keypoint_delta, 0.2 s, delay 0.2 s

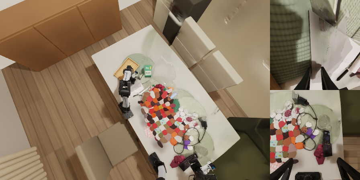R 486 998 -379, 40 89 23, 52 -1 -85, 95. L -28 1292 354, 24 95 -21, 77 -32 -55, 24. Camera 1313, 0 98 21, 100 0 0

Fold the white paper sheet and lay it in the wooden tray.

L500503500481508515519493489
